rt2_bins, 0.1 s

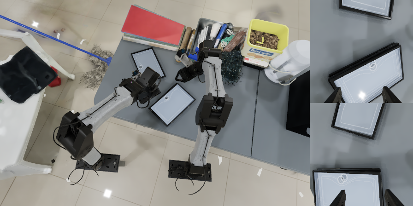R 452 -147 121, 8 50 -86, 67 -66 -33, 54. L 343 -10 125, 36 -25 -90, 47 -79 40, 55. Camera 5 -45 902, 35 2 -94, 9 -100 1

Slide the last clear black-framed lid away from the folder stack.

0 134 134 128 129 126 124 129 137 134 128 126 129 124 127
